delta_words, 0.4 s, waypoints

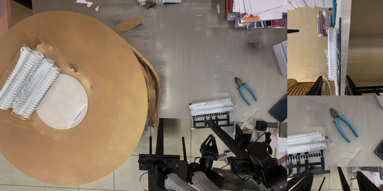R 356 804 -219, 0 84 55, 100 -2 2, 75. L 240 900 -305, 18 5 98, 1 100 -5, 39. Camera 917, -10 99 -11, 99 10 0

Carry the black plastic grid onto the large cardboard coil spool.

R right 46 up 13 away 6 tipnear 3 ccw 6 tipleft 1 open 1 L right 6 down 4 away 25 ccw 6 tipleft 2 open 3
